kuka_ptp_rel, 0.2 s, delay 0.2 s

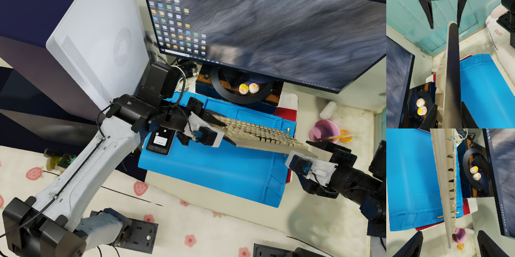R joints -7 57 61 -60 -32 -84, 248 -191 230, 54 46 -71, 84 -20 51, 69. L joints -17 81 69 -41 55 85, 276 18 243, 8 -88 -46, -82 20 -54, 26. Camera 43 39 807, 37 7 -93, 19 -98 0

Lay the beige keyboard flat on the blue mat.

R: PTP_REL {A1 0.40, A2 0.03, A3 0.14, A4 -0.13, A5 -0.19, A6 -0.10}
R: GRIP(70.3)
L: PTP_REL {A1 0.00, A2 -0.35, A3 -0.58, A4 0.75, A5 -0.24, A6 -0.64}
L: GRIP(0.0)
